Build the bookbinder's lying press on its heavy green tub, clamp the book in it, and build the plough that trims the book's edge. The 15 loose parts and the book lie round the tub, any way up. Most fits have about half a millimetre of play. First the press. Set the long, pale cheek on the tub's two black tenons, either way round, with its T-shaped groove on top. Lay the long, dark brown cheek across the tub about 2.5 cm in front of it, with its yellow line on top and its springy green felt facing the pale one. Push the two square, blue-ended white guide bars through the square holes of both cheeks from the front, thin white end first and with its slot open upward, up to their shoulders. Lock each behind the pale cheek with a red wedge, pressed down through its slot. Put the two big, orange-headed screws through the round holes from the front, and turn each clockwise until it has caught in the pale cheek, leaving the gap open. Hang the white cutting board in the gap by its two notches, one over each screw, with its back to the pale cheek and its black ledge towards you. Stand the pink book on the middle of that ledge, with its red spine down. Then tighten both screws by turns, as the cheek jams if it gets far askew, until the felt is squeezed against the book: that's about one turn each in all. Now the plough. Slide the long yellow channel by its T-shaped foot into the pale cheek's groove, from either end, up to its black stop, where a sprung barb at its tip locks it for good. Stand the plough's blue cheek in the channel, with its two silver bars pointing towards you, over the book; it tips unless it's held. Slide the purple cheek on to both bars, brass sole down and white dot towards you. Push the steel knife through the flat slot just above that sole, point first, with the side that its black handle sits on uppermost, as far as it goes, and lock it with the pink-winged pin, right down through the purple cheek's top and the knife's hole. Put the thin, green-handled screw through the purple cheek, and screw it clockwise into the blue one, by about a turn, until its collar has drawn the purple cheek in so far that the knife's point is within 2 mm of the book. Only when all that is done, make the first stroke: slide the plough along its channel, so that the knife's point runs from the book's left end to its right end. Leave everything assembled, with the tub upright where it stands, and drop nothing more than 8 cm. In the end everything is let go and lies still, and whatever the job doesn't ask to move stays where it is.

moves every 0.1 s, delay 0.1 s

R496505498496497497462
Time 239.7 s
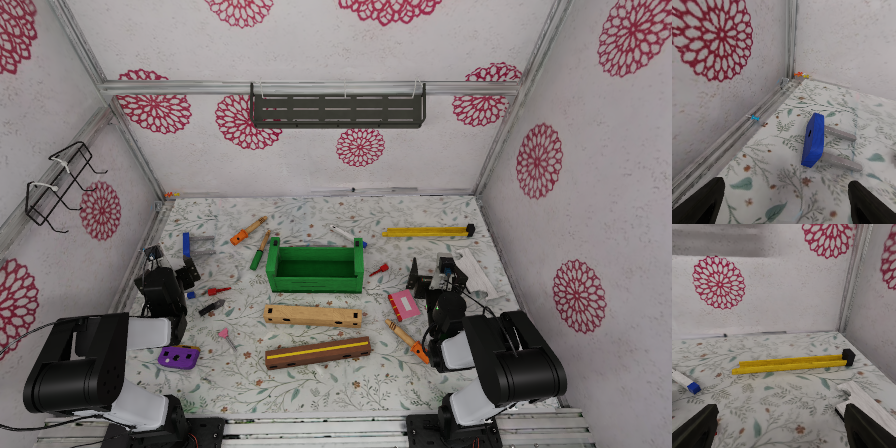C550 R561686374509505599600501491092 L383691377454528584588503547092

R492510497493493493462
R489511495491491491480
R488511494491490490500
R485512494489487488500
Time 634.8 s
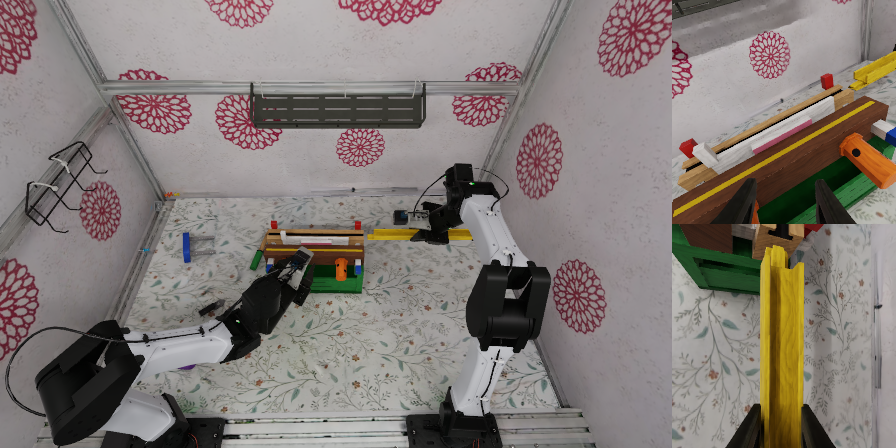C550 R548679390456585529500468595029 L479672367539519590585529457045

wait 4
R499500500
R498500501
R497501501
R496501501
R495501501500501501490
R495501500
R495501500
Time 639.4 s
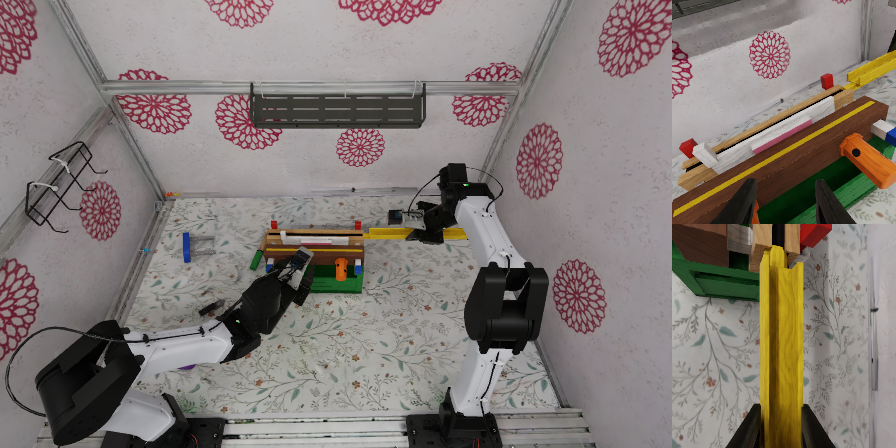C550 R545678390457585530501467594029 L479672367539519590585529457045

R498504499
R497504498499500500490
R495502499
R494499500499499500490
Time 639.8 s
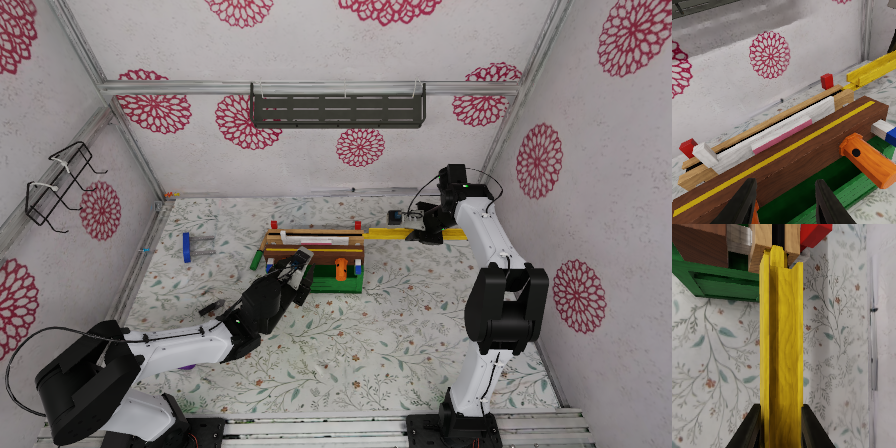C550 R544678390457585531501466594029 L479672367539519590585529457045

R495499500
R496500500
R497499501
R498499501
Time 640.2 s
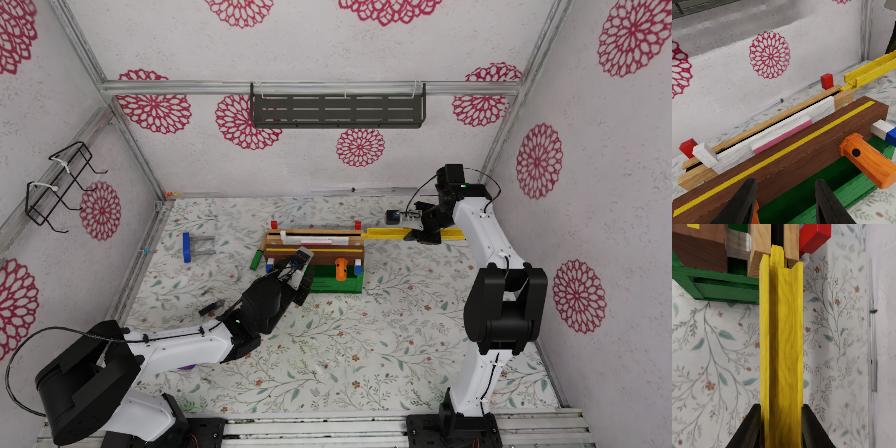C550 R543678391457585531501466594029 L479672367539519590585529457045

hold
hold
hold
hold
hold
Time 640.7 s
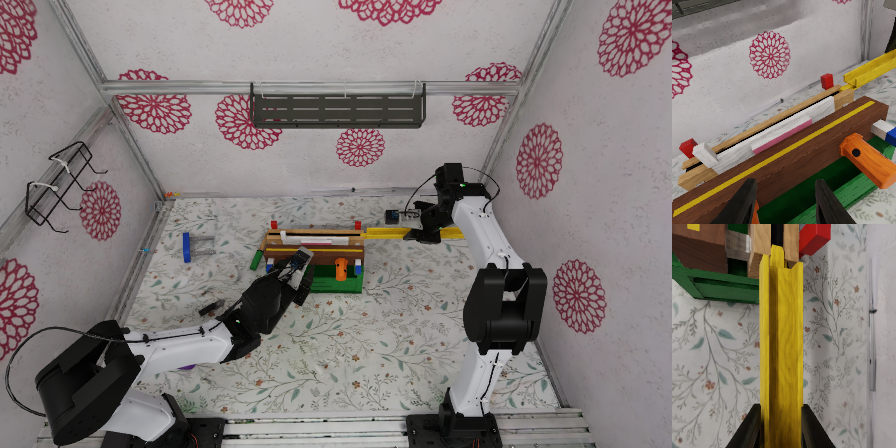C550 R543678391458585531501466594029 L479672367539519590585529457045

hold
hold
hold
hold
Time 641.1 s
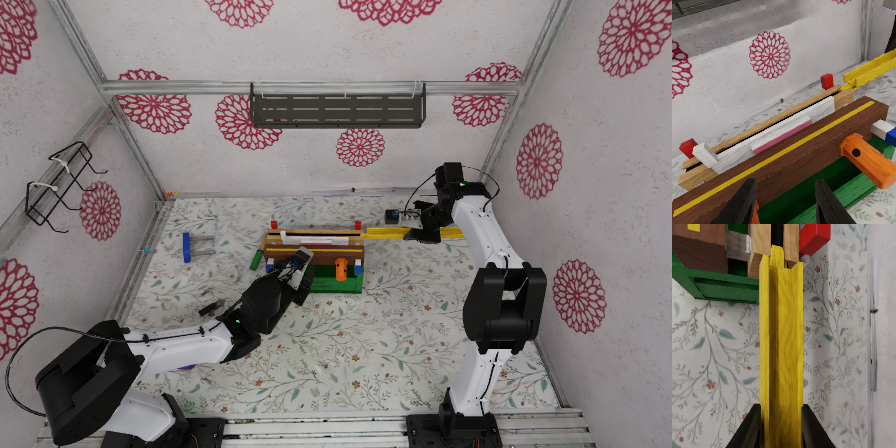C550 R543678391457585530501467594029 L479672367539519590585529457045

R497502500500500503490
R495502499500500504490
R494502499500500504490
R494503498499500503490
R493502498499500503490
R492502498499500503490
R491502498499500503490
R490502498499500503490
R489502498499500503490
R488502498499500503490
R487502499500500503490
R487502499500500503490
R486502499
R487502499
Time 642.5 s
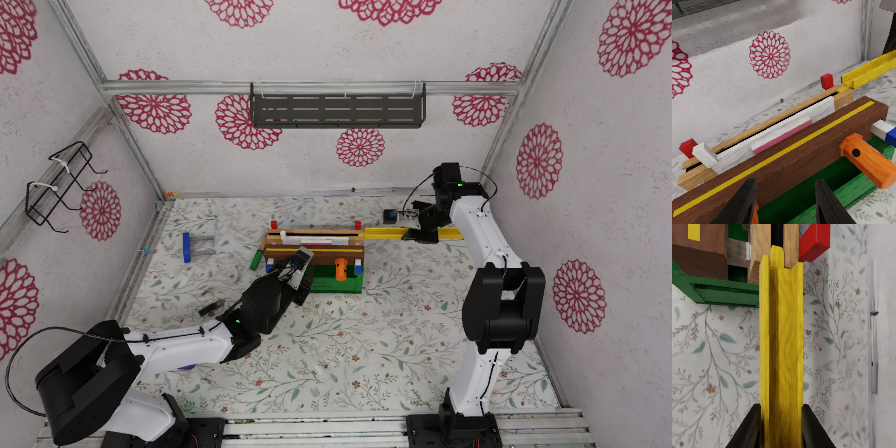C550 R542678391457585530501467594029 L479672367539519590585529457045

R486502499
R486501499
R485501499
R485501499
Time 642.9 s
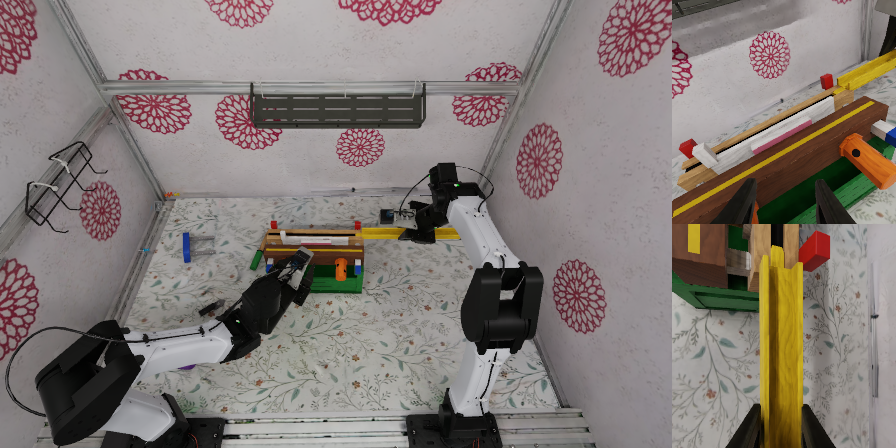C550 R540678391456585530501467594029 L479672367539519590585529457045

R484501499
R484501499
R484502499
R484502499
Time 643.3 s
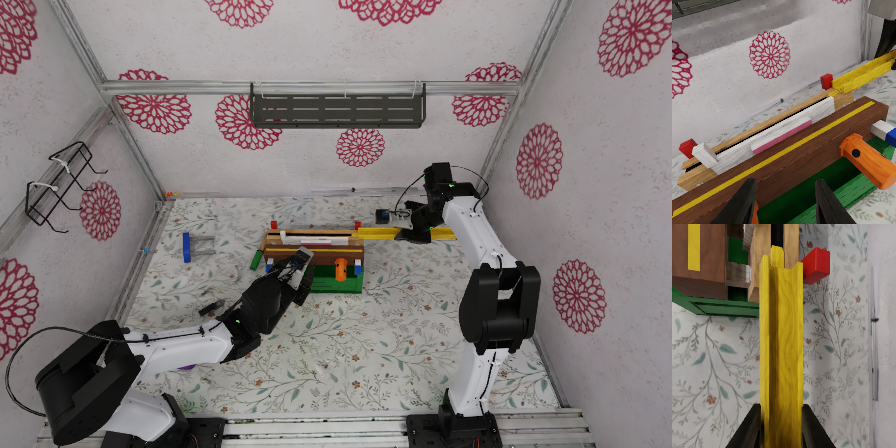C550 R537678391456585530501467594029 L479672367539519590585529457045

R485502499
R486502500
R486503500
R486503500
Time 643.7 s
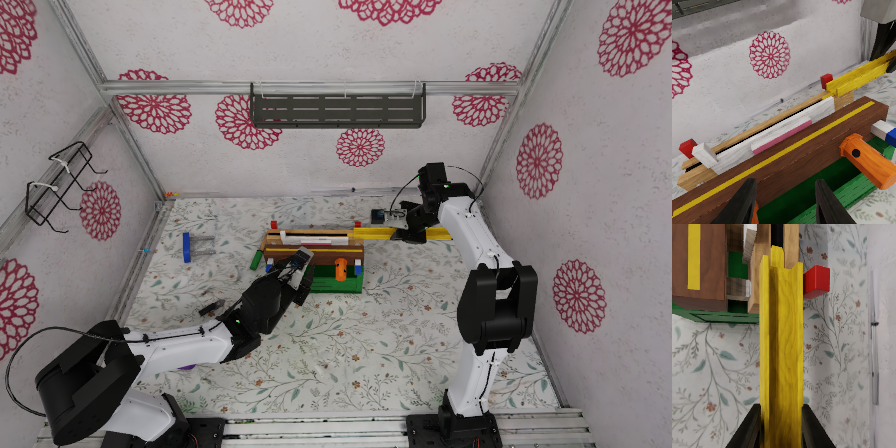C550 R534678391456585530501467594029 L479672367539519590585529457045

R485503501
R485503502
R485502500
R486500498500499502490
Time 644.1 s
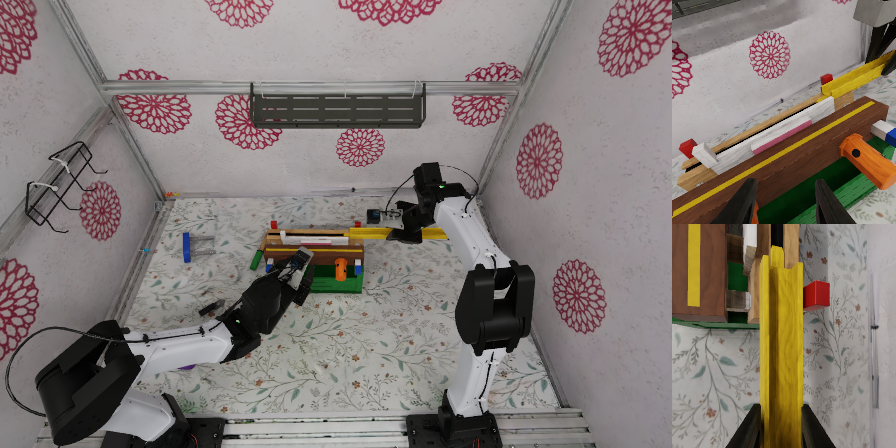C550 R532678391456585530501467594029 L479672367539519590585529457045

R489500498
R491500498
R491501499
R491500499
R492501499
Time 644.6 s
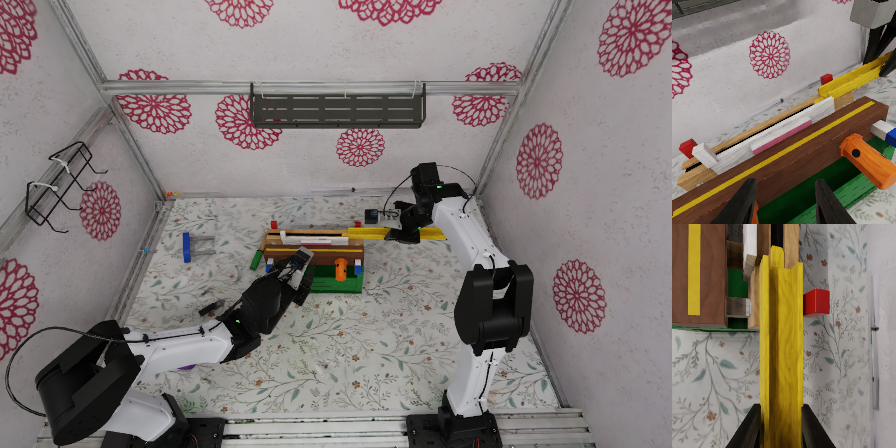C550 R530678391456585530501467594029 L479672367539519590585529457045

R494501499
R495501499
R497500499
R498500499
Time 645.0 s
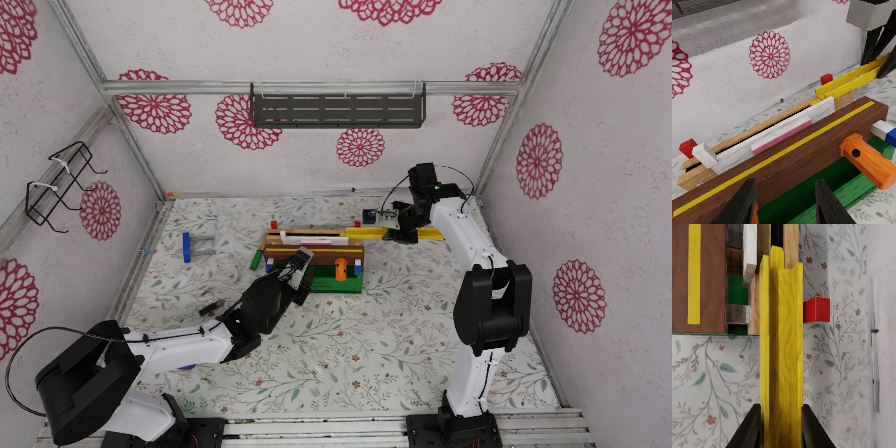C550 R529678391455584530501467594029 L479672367539519590585529457045

R498500499
R498500499
R498500499
R500500500500500500490
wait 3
R500500500500500500524
R500500500500500500524
R500500500500500500521
R509502502500502497500
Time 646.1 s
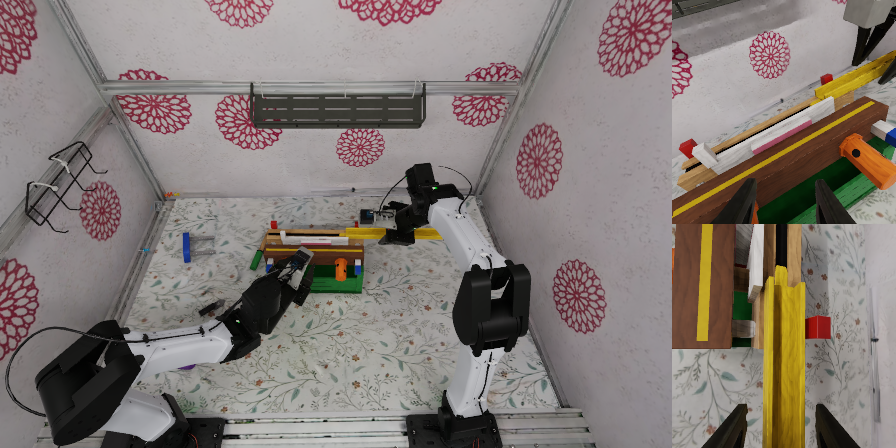C550 R526678390451583529500467594051 L479672367539519590585529457045

R514503503500504495500
R513503503500504495500
R516488496499504496500
R519473490498503498500
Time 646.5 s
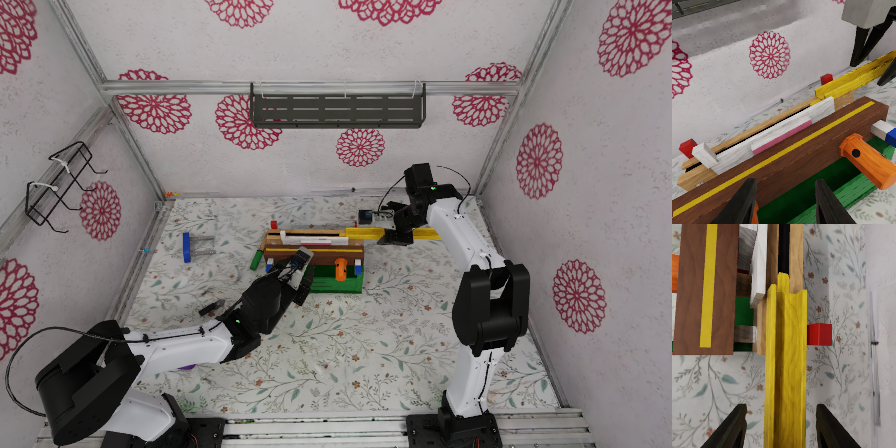C550 R526678390452583528499467595051 L479672367539519590585529457045

R524464490495507500500
R525459493493510502500
R528467493490515503460
R531479492486520503460
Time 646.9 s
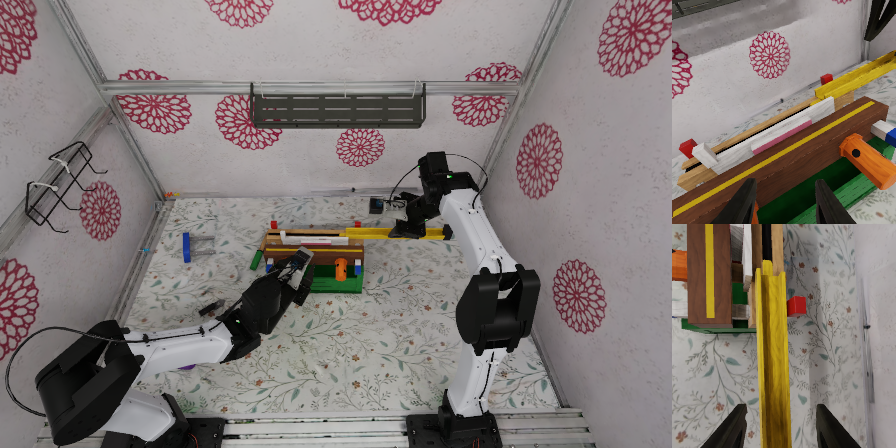C550 R533667390454583531506469595042 L479672367539519590585529457045

R532495492482523504468
R532503495482524504488
R532506497483525504500
R532505499484525503500
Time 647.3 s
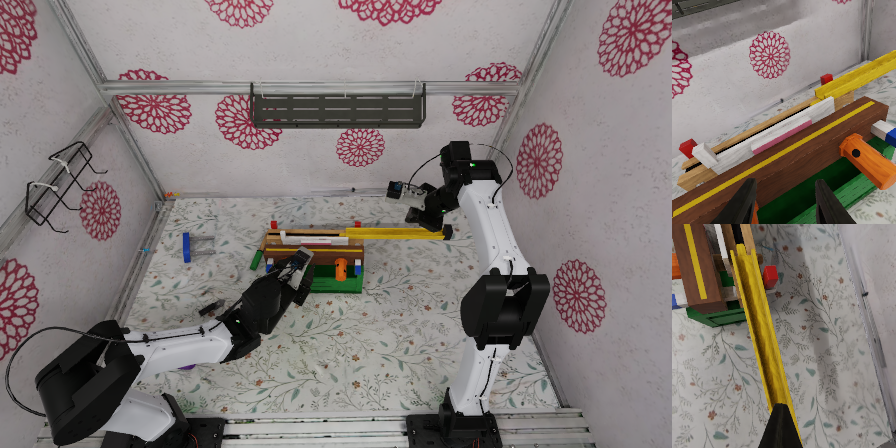C550 R543663389457585530528481594000 L479672367539519590585529457045

R532504501486526504500
R531504501486526504500
R530507500486526504500
R530507501487526505500
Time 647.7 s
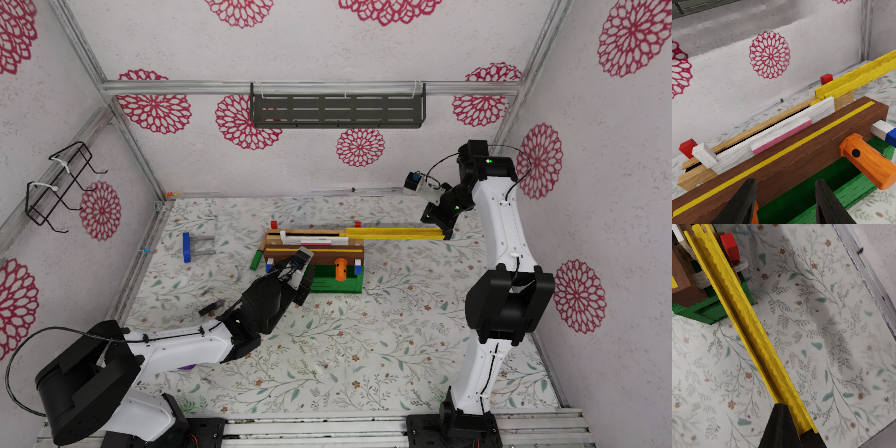C550 R553663389461587530550493586000 L479672367539519590585529457045

R530509501487525505500
R530510501487526505500
R530511501487526505500
R529512500488526505500
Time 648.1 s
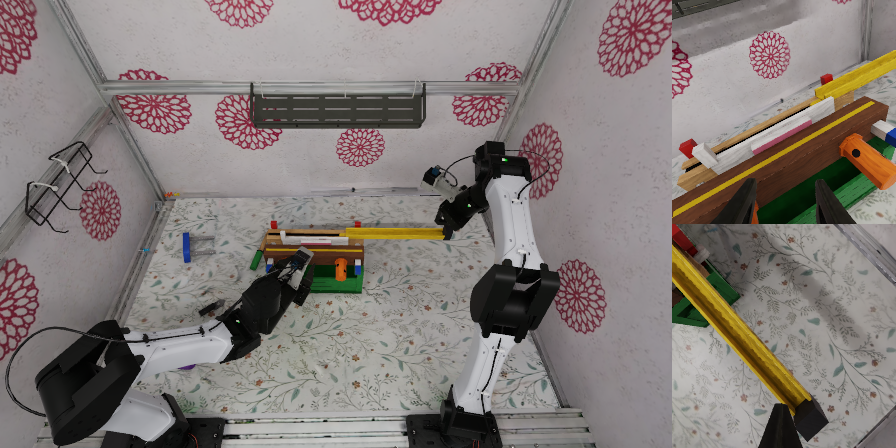C550 R563665390464589529570505571000 L479672367539519590585529457045

R529513500488526505500
R529513500488526505500
R528518500488525505500
R526522500488524505500
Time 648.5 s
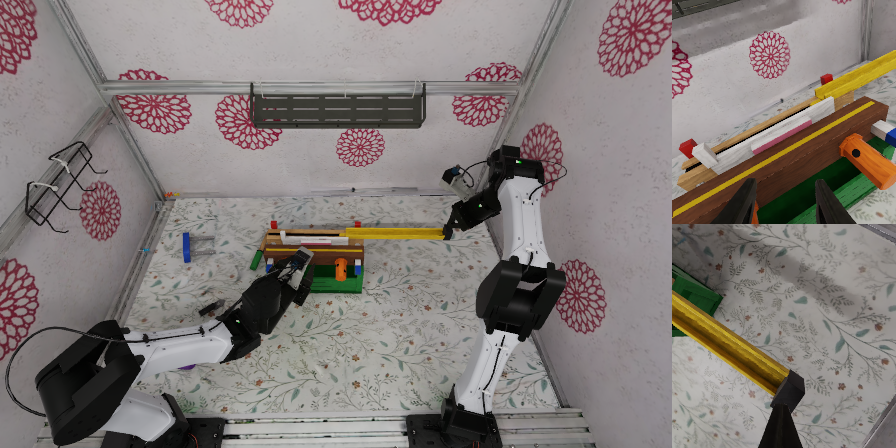C550 R572669390466590529585515551000 L479672367539519590585529457045

R523520501490522504500
R521520502491521504500
R519519503491521504500
R518519503492520504500
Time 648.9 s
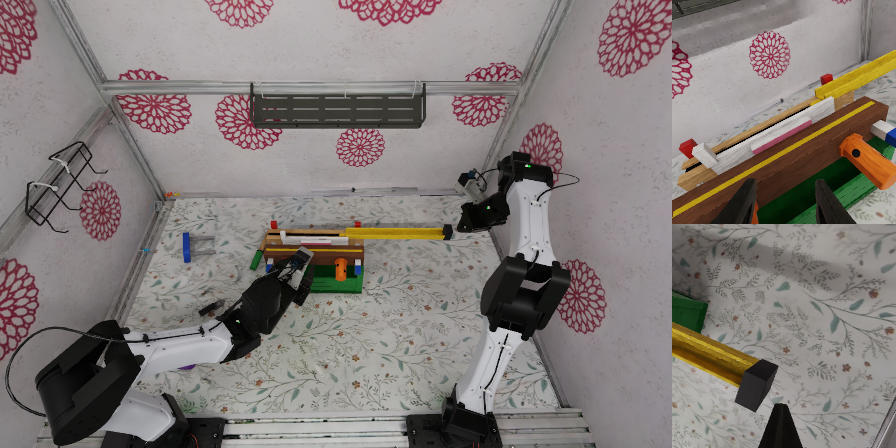C550 R578673389468591528592523530000 L479672367539519590585529457045

R513516502493515502500
R505511501494514502500
R499507500496513502500
R496507500496510501500
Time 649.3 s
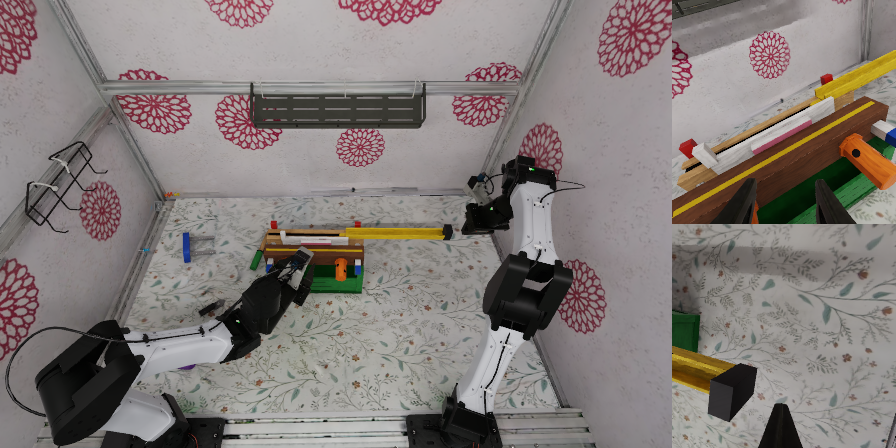C550 R581676390469591527595528515000 L479672367539519590585529457045

R495503500498507500500
R493496502500504499500
R491496501
R491495500
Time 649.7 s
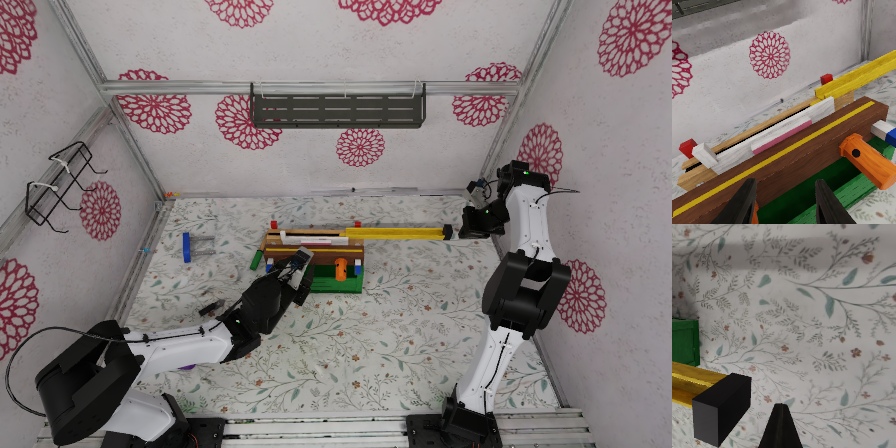C550 R580679389469592525595530507000 L479672367539519590585529457045

R494494499
R497492499
R500490500
R500490500
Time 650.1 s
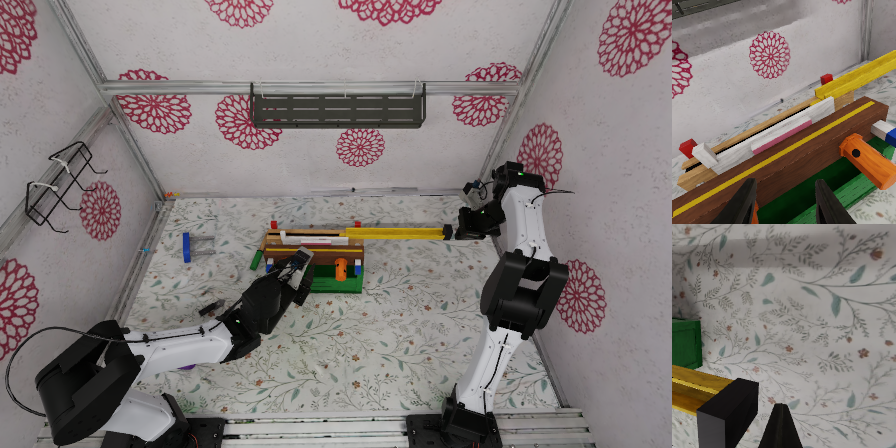C550 R578680389469592524595531506000 L479672367539519590585529457045

R500491499
R500491499
R499492500
R499495500
hold
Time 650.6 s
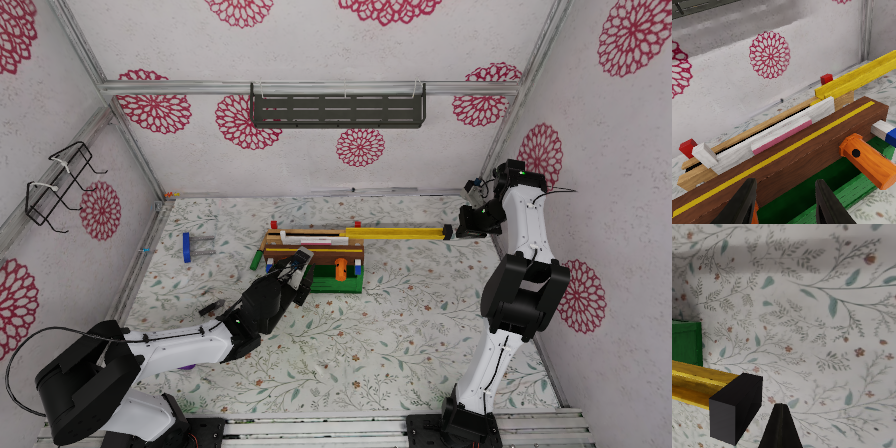C550 R578678389470592526595529506000 L479672367539519590585529457045

hold
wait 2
R498501501499500501500
R495501502
R492502502
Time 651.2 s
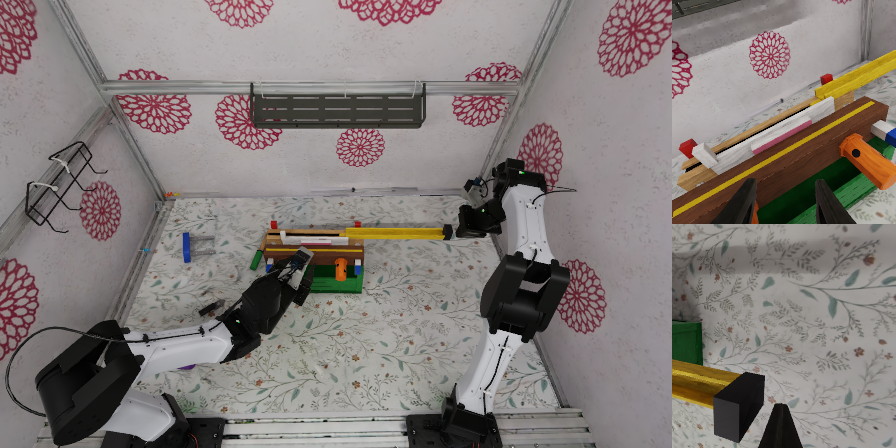C550 R578678389471592526596529506000 L479672367539519590585529457045

R490502502
R492502501
R493501500499500502500
R493501499499500504500
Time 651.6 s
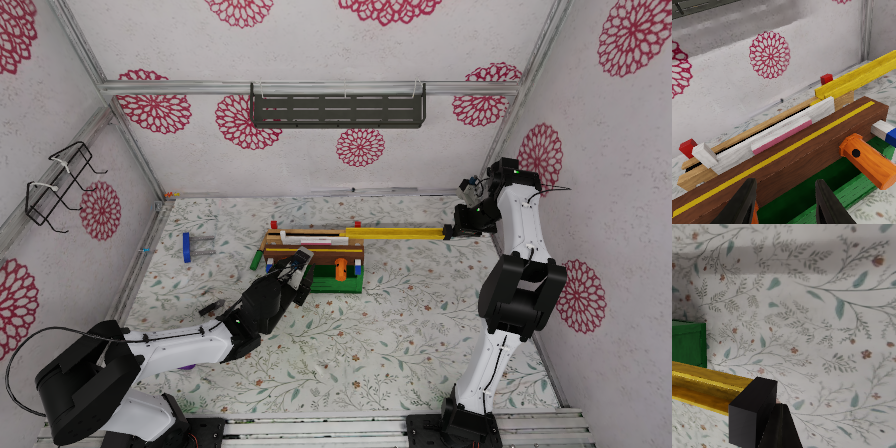C550 R575678390470592526595529506000 L479672367539519590585529457045

R491499499500499504500
R488499499500499505500
R488499499500498506500
R488498497499499506500
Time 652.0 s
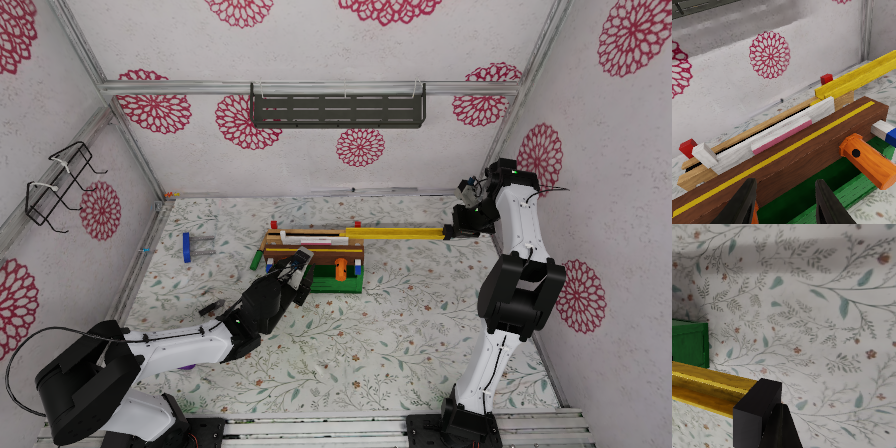C550 R574678390469592525595530506000 L479672367539519590585529457045

R486498495498499507500
R486498495498499507500
R485497498500499505500
R483497501501498504500
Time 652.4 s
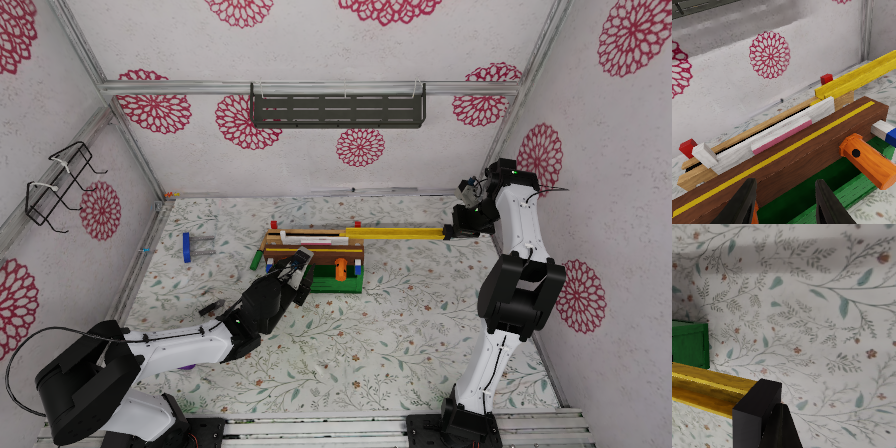C550 R574678390469592525595530505000 L479672367539519590585529457045

R482497501501498504500
R480498501501498504500
R477498500500498504500
R474498500500497504500
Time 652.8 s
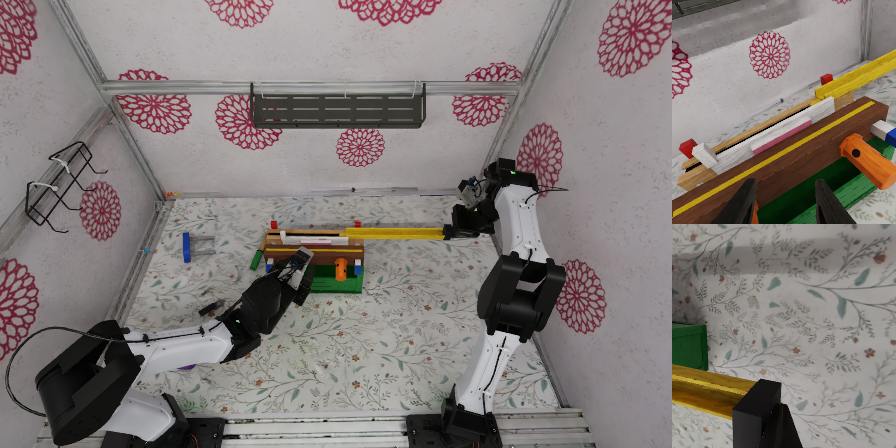C550 R574678390471592526596529504000 L479672367539519590585529457045

R471499500500497505500
R470499500500496507500
R467498500500496508500
R464498500500495509500
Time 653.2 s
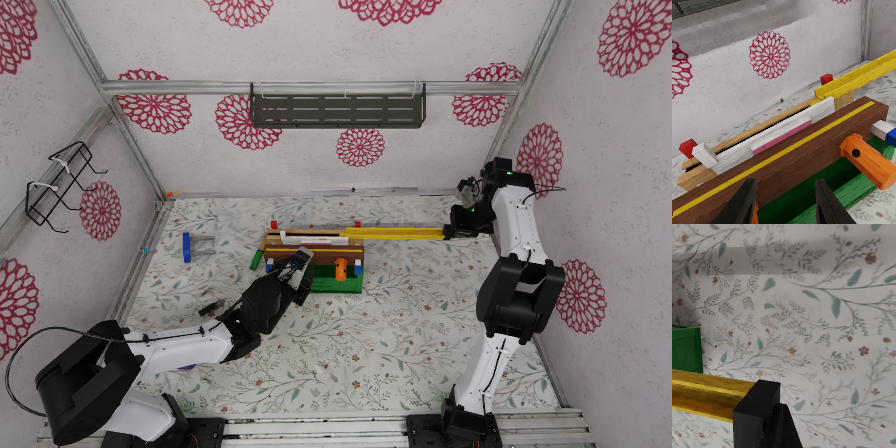C550 R574678390476593527597525502000 L479672367539519590585529457045

R463499500500495509500
R500500500500500500500
hold
hold
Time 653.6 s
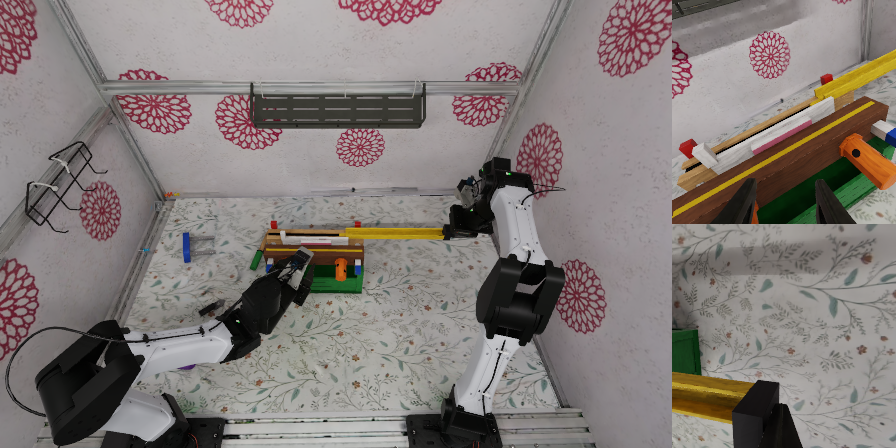C550 R574678390477593527597523501000 L479672367539519590585529457045

R497500500
R495499498499496507500
R492498496498492513500
R490497497499491513500
R489500498499492511500
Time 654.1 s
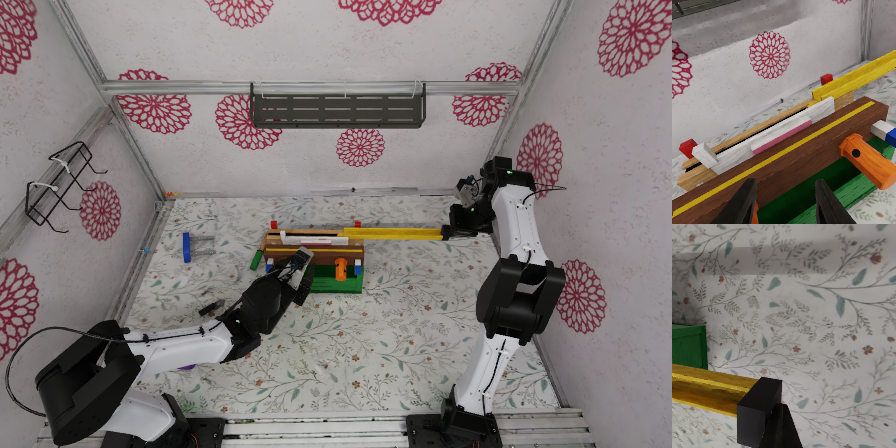C550 R573676389472592527596527504000 L479672367539519590585529457045

R488503497498494508500
R490503499498496506500
R489503500499496505500
R488503500499496505500
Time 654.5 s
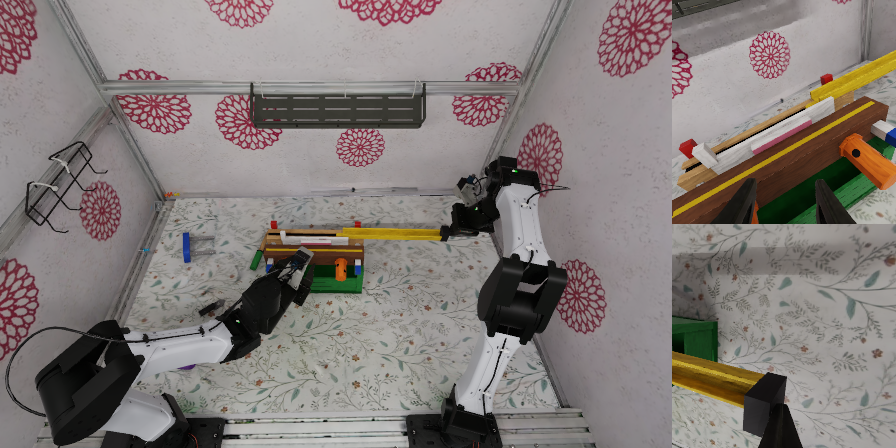C550 R572675389467591527594532507000 L479672367539519590585529457045

R488503500498496505500
R487503501498496505500
R486503501498497506500
R486505502499498504500
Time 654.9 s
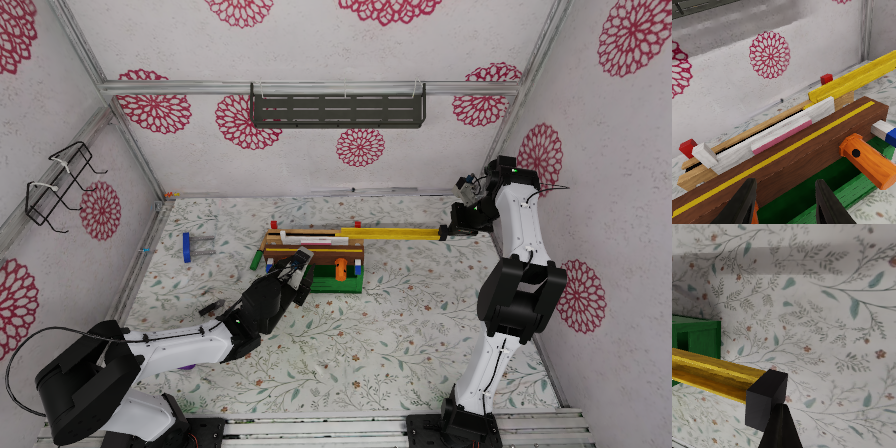C550 R571675389466590526594533508000 L479672367539519590585529457045

R487507502499500503500
R487508501499501502500
R486507500499501501500
R483503500
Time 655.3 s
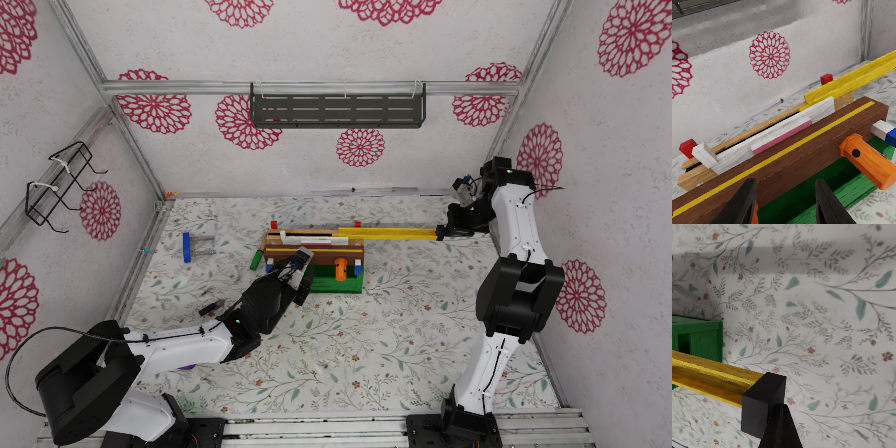C550 R569677389466590526594533508000 L479672367539519590585529457045

R481499499
R480499499500498503500
R482499499500498503500
R483498498500499503500
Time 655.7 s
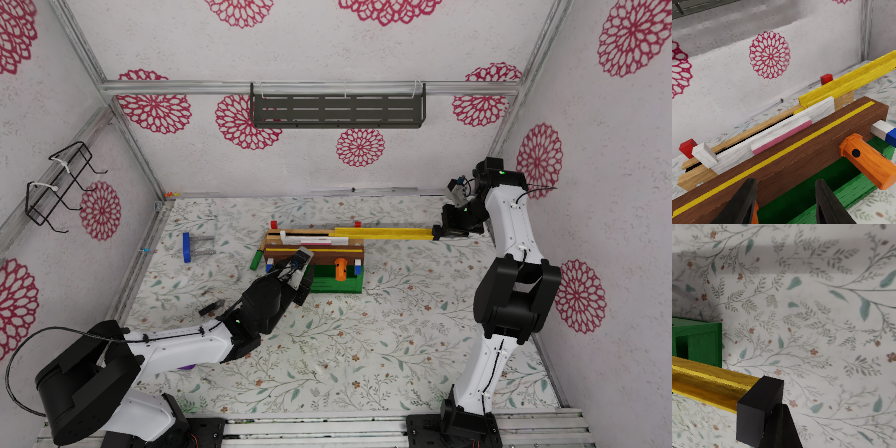C550 R566677389468591526595531507000 L479672367539519590585529457045

R484498498500499503500
R483498498500499503500
R482498498500499503500
R486498498500499503500
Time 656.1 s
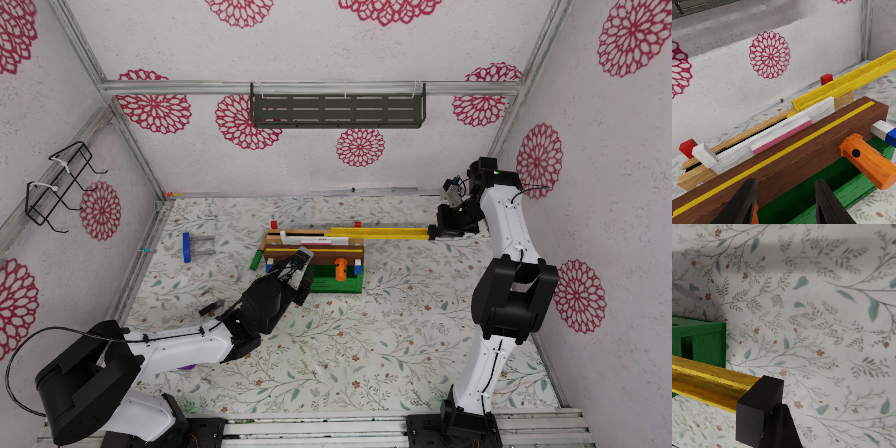C550 R564677389468591525595532508000 L479672367539519590585529457045

R486498498500500503500
R485498499
R486498499
R484498499
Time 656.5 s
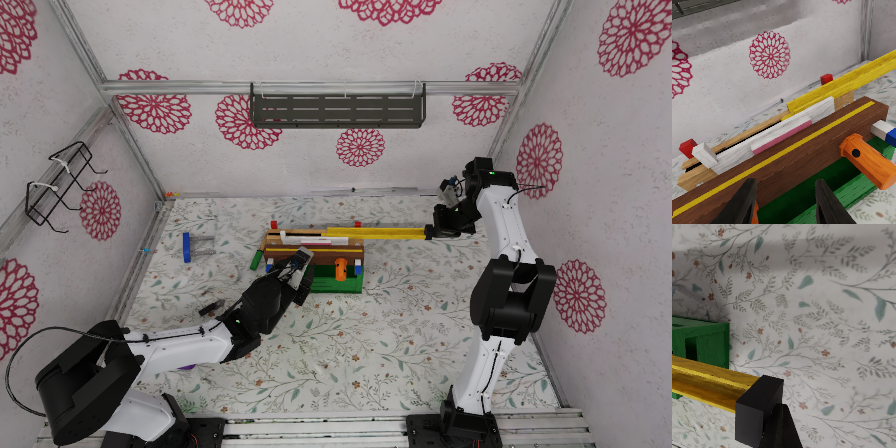C550 R561677389467591525595532507000 L479672367539519590585529457045

R485498499
R486498499
R486497499
R487497499
